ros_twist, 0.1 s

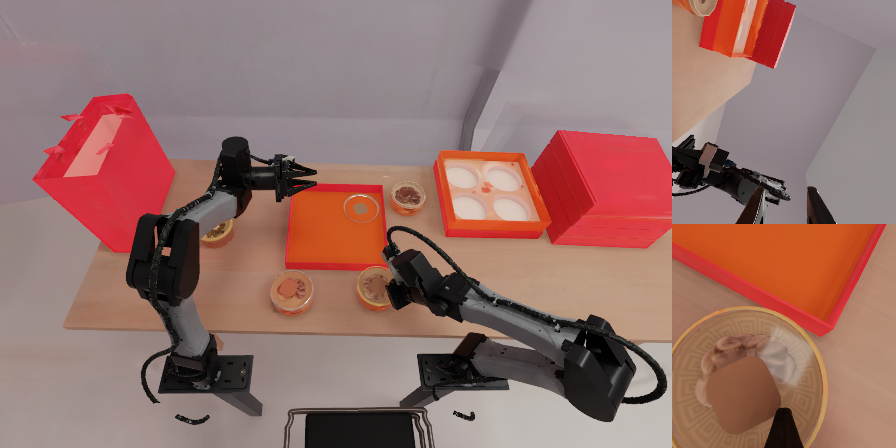R 200 -148 68, 49 27 -83, 48 -88 -1, 0. L 393 61 264, 6 -100 -4, 37 -2 93, 27. Camera -177 27 909, 56 -3 -83, -1 -100 3

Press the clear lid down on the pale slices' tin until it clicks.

right_twist: {linear: {x: -0.039, y: -0.022, z: 0.043}, angular: {x: -0.19, y: 0.24, z: 0.00}}
right_gripper: {position: 0.001}
left_twist: {linear: {x: 0.000, y: 0.000, z: 0.000}, angular: {x: 0.00, y: 0.00, z: 0.00}}
left_gripper: {position: 0.028}
